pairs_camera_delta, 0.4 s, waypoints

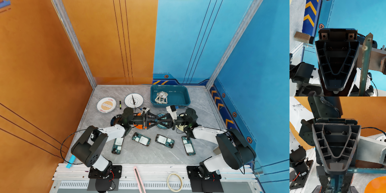R 92 152 744, -100 0 0, 0 -54 84, 27. L 75 149 742, 100 1 2, 2 -84 -54, 47. Camera 874, 0 -65 -76

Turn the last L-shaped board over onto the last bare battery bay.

R: position x=+21 y=+1 z=+0 rotation rx=+0.1 ry=+0.5 rz=-0.2 grip=+1 | L: position x=-23 y=+5 z=+1 rotation rx=+1.9 ry=+0.9 rz=+2.7 grip=-7
